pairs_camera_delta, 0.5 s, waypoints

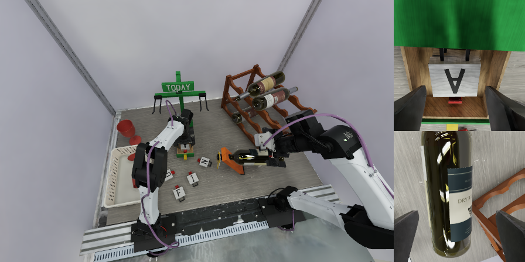R 281 80 613, -51 25 82, 2 -95 30, 87. L -69 81 870, -1 33 94, 99 -10 5, 65. Camera 824, -1 -54 -84

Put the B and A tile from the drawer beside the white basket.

R: position x=+0 y=+0 z=+0 rotation rx=-0.1 ry=+0.0 rz=+0.0 grip=+1 | L: position x=-1 y=+4 z=+7 rotation rx=+0.6 ry=-1.2 rz=-1.0 grip=-1
